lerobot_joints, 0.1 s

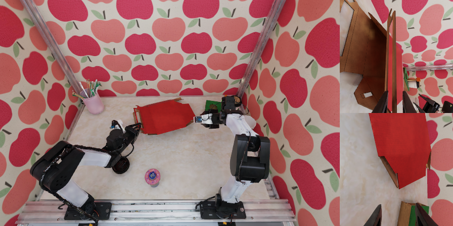R joints -6 97 70 -31 -35 -99, 420 -255 141, 50 52 -70, 80 3 60, 45. L joints -29 95 29 54 -1 -77, 387 97 136, 87 -45 -19, 5 -31 95, 19. Camera -139 -82 861, 65 1 -76, -1 -100 -2
{"right_j1.pos": -6.4, "right_j2.pos": 96.6, "right_j3.pos": 69.6, "right_j4.pos": -30.5, "right_j5.pos": -34.9, "right_j6.pos": -98.7, "right_grip.pos": 48, "left_j1.pos": -28.6, "left_j2.pos": 94.9, "left_j3.pos": 29.3, "left_j4.pos": 54.4, "left_j5.pos": -1.4, "left_j6.pos": -77.1, "left_grip.pos": 20}

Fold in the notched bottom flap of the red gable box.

{"right_j1.pos": -6.1, "right_j2.pos": 94.6, "right_j3.pos": 68.3, "right_j4.pos": -28.1, "right_j5.pos": -35.1, "right_j6.pos": -99.4, "right_grip.pos": 48, "left_j1.pos": -29.4, "left_j2.pos": 99.2, "left_j3.pos": 29.3, "left_j4.pos": 56.8, "left_j5.pos": -2.4, "left_j6.pos": -77.0, "left_grip.pos": 47}
